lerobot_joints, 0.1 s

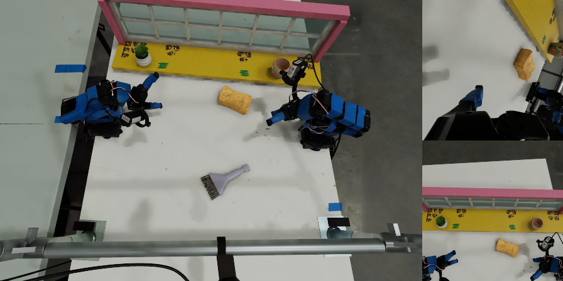R joints 17 -97 82 71 51, 28 -185 69, 14 55 -83, 59 -71 -37, 113. L joints -17 -109 92 57 13, 48 161 76, 21 -74 -64, 34 -55 76, 112. Camera -279 -3 668, 33 0 -94, 6 -100 2
{"right_j1.pos": 17.2, "right_j2.pos": -96.9, "right_j3.pos": 81.6, "right_j4.pos": 71.3, "right_j5.pos": 51.2, "right_grip.pos": 100, "left_j1.pos": -17.0, "left_j2.pos": -109.0, "left_j3.pos": 91.9, "left_j4.pos": 57.3, "left_j5.pos": 12.5, "left_grip.pos": 99}

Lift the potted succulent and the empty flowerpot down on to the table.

{"right_j1.pos": 29.0, "right_j2.pos": -84.2, "right_j3.pos": 72.7, "right_j4.pos": 66.2, "right_j5.pos": 59.3, "right_grip.pos": 93, "left_j1.pos": -26.7, "left_j2.pos": -103.9, "left_j3.pos": 91.5, "left_j4.pos": 51.5, "left_j5.pos": 27.1, "left_grip.pos": 91}
